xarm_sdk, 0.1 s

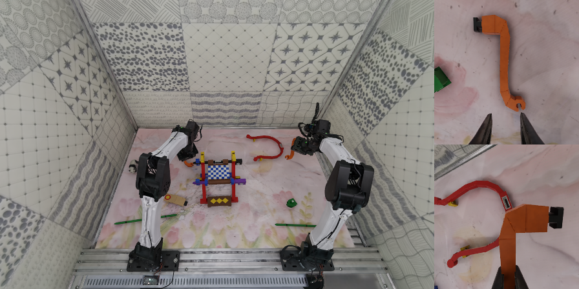R 486 -352 119, 52 21 -83, -20 -92 -35, 12. L 457 215 72, 20 15 -97, 47 -88 -4, 31. Camera -118 57 881, 64 -1 -77, 0 -100 0
right.set_servo_cartesian([485.8, -351.9, 119.1, -157.1, -25.7, -22.6])
right.set_gripper_position(111)
left.set_servo_cartesian([457.1, 215.3, 72.0, -177.9, -14.3, 27.7])
left.set_gripper_position(291)

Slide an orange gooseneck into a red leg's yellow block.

right.set_servo_cartesian([481.7, -320.6, 134.4, -144.8, -26.6, -29.0])
right.set_gripper_position(0)
left.set_servo_cartesian([446.9, 195.9, 124.7, -179.9, -16.2, 23.8])
left.set_gripper_position(301)
